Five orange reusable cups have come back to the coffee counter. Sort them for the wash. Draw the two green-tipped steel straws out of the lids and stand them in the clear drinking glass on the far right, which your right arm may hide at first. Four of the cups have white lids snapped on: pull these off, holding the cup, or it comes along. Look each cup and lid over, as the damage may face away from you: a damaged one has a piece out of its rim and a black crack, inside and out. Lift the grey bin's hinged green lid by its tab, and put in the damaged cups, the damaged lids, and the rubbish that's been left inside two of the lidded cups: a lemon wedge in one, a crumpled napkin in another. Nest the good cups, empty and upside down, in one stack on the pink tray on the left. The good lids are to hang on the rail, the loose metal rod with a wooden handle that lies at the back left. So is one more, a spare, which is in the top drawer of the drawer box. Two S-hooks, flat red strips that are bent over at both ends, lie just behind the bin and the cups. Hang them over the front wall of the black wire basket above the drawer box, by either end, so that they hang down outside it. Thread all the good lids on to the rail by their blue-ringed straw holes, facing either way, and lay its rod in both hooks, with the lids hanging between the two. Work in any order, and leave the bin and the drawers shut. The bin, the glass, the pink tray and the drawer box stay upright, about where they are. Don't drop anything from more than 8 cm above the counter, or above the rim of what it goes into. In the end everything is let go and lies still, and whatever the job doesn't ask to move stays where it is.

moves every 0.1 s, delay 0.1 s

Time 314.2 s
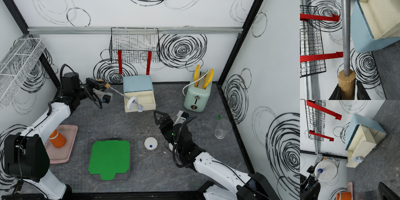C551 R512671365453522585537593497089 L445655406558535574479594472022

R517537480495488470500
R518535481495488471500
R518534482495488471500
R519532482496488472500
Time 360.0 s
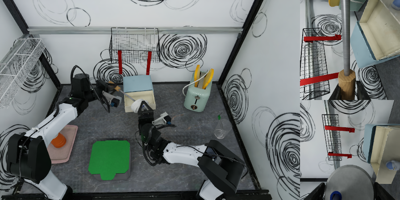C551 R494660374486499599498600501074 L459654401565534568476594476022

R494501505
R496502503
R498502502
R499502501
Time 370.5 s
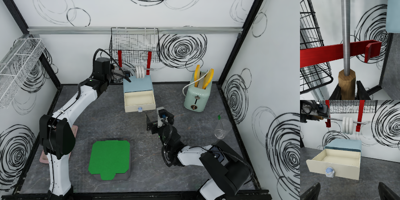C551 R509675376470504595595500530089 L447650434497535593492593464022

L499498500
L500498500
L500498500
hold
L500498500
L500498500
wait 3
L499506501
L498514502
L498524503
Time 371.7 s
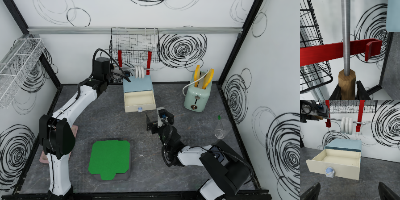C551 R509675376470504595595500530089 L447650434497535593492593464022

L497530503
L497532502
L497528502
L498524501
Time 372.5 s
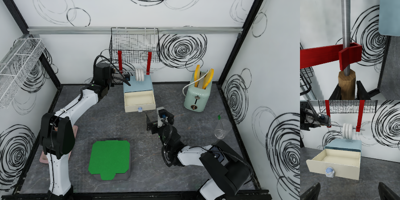C551 R509675376470504595595500530089 L447657435499533594493594467022

L501507499
L501507499
L501507499
L501507499
L501507499
L501507499
L500507499
L500507499
L499506499
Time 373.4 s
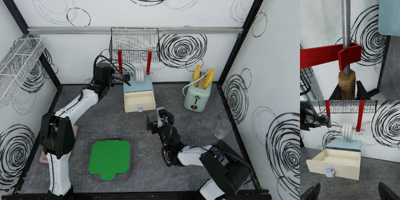C551 R509675376470504595595500530089 L447657435498534594493594466022

L500505499
L499505499
L499505499
L499505500
L500505499
L500505499
L500505499
L500505499
L500505499
L499505499
L499504500
L500504500
L500504499
L500503499
L500503499
L500503499
L500503500
L499503500
L499503500
L500503499
L500503499
L500503499
L500503499
L500503499
L500503500
R494503501498501500466 L499503500500500500540
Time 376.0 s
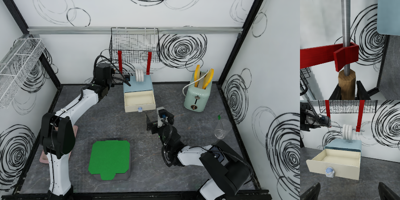C551 R509675376470504595595500530089 L446658435498534594492594465022

R488507503496502500466 L499503500500500500540
R479514508493505499482 L500503499500501500535
R473527511488507497500 L502504499499502500505
R470540513483510495500 L503500494
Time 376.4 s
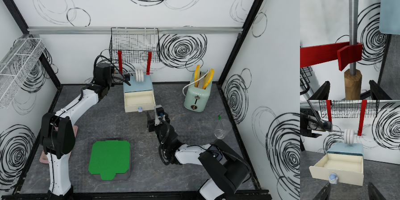C551 R504672378471502596596502529056 L446657435497533594493594467062

R471546514481512494500 L504495489
R480542510484511494500 L503495488
R485541511485511494500 L502490476
R489540512485510494500 L503484465
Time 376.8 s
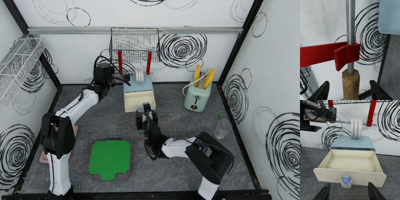C551 R493678382478514597598504522056 L446658435496534594493594466063

R491534519488508495500 L503476456
R495530522490506495500 L504470455
R500527526492504495500 L503475464
R502524530493503495500 L502484472
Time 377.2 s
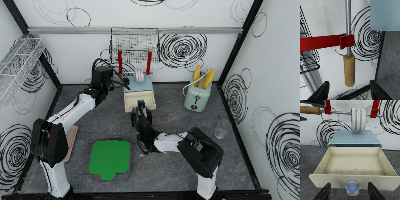C551 R488681388484521596599504516056 L446654424497534594493594466063

R502521535494502496500 L501495482
R499521537495501496500 L502501487497501501500
R497521538495500496500 L502501490497502501500
R497522536495499495500 L502498491498502501500
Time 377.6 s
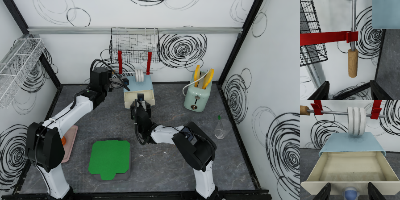C551 R487681400487521597599504513056 L446651421496533594494594467063

R499522526495499495500 L503498491498502500500
R499522521495499495500 L503497491
R499522518494499495500 L503497491498502501500
R499522519494499495500 L503497491498503501500
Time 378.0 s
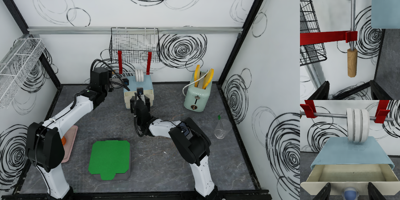C551 R486681409487521597599504513056 L446652421496534594494594466063

R500523515494499495500 L503497491499503501500
R501524512495500495500 L503496492499503501500
R501525510495500495500 L503496492499503501500
R501525510495500495500 L503496492499503501500
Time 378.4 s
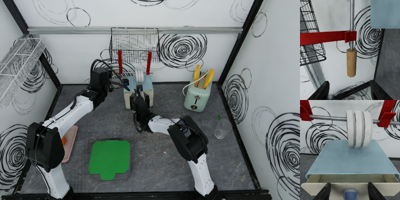C551 R486681413487521597599504513056 L446652421496534594494594466063

R501525508494500495500 L503496492499503501500
R501525508494500495500 L503496492499503501500
R501525509494499496500 L503496492499503501500
R501525510494499496500 L503496493
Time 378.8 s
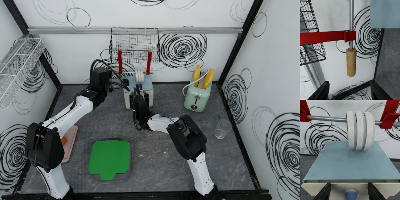C551 R485681415487521597599504513056 L446652420496534594494594466063

R502525508495500496500 L502498496
R502525505495500495500 L502502499
R503526503495500495500 L502504500
R503525503495500496500 L502505500
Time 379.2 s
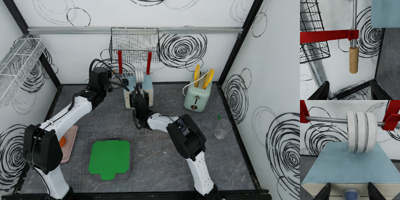C551 R485681417486521597599504513056 L446650419496534594493594466063

R503525503495500496500 L502504500
R503525503495500496500 L502504500
R503525503495500496500 L502503500
R503525503495500496500 L502503500
R503525503495500496500 L502504500
R503523503495500496500 L502503500
R502516501496500497500 L502503501
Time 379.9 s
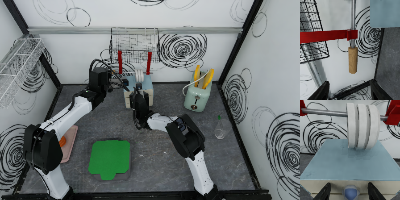C551 R485684418487524596599502513056 L446650419496534594493594466063

R501505500 L502502501
R499498499 L502502501
R498497499 L502502501
R498497499 L502502501
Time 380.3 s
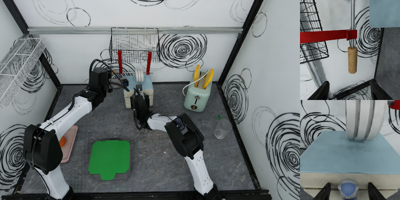C551 R486688418487527595599500513056 L446650419496534594493594466063

R498496499 L502502501
R498496499 L501502501
R498497499
R498496499
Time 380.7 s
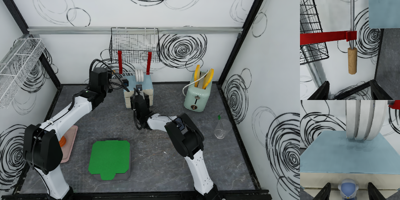C551 R486688418487527595599500513056 L446650419497534594492594466063

R498496499
R498496499
R498496499
R498496499
R498496499
R498497499
R499497499
R499497500
R499497499
R499497499
R499497499
R499497499
R499497499
R499497500
R499497500
R499497500
R500497500
R500497500
R499496493
R498495486
R501494478
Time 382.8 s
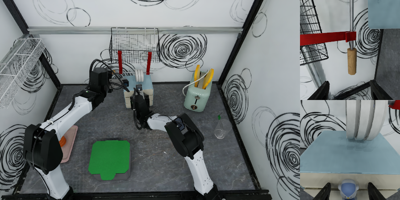C551 R486688418487527595599500513056 L447651419498535594492593465063

R502492471
R503487472
R504482482503501503500
R505484486503502504500
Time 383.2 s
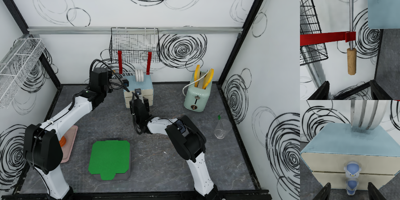C551 R485689411486530595599497515056 L447651419498535594492593465063

R505487487503502504500
R505490485502502503500
R503489484502501503500
R503487486503501504500
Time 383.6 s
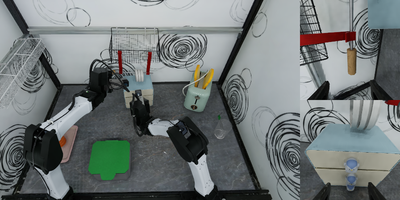C551 R486688408487529595599497515056 L447651419498535594492593465063

R504487486503502504500
R504487487503502504500
R504488489503502504500
R503489492502501504500
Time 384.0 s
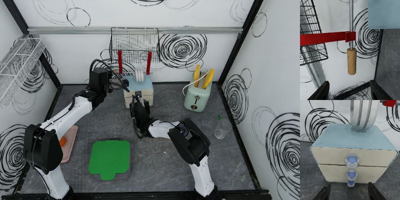C551 R486688405487529595599498514056 L447651419498535594492593465063

R504489494502501504500
R504490494502501503500
R504491494502501503500
R504492495502501503500
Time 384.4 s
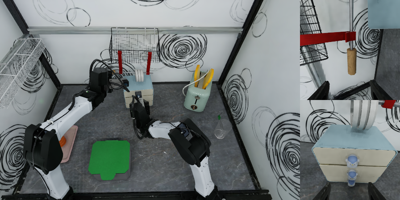C551 R486687404487528595599498514056 L447651419498535594492593465063

R503492495502501503500
R503491495502501503500
R503491495502501503500
R503492495502501503500
R503491495502501503500
R503491495502501503500
R503491495502501503500
R503491495502501503500
R503491495502501503500
R502492496502501503500
R501494497502501502500
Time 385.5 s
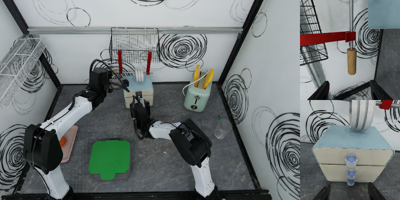C551 R487686404487528595599499514056 L447651419498535594492593465063

R501498499
hold
hold
hold
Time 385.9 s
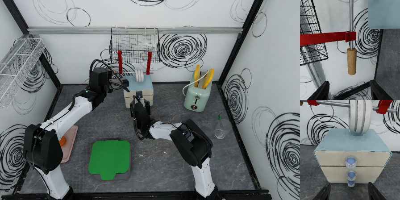C551 R487685403487526596599500513056 L447651419498535594492593465063

hold
hold
hold
hold
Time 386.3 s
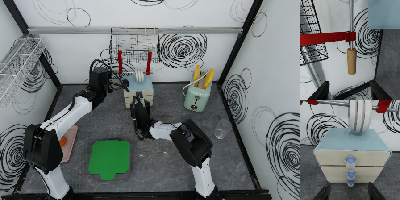C551 R487685403487526596599500513056 L447651419498535594492593465063

done
